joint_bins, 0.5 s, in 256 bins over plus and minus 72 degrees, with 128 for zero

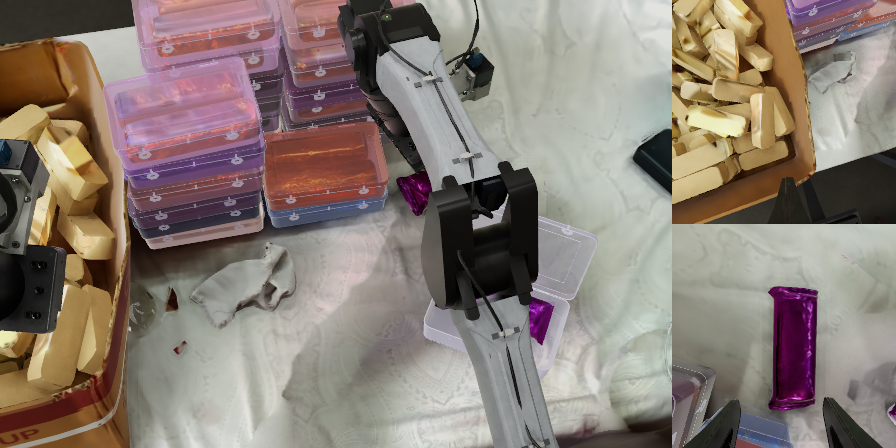R joints 4 150 148 -84 24 76, 515 -226 89, 10 -39 -92, -96 -29 2, 61. L joints 10 79 96 -82 13 25, 290 210 298, 43 -15 -89, -32 -95 0, 0. Camera -95 32 929, 52 -12 -84, -22 -98 0

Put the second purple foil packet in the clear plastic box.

114 130 117 138 106 118 169 128 128 128 128 128 128 0
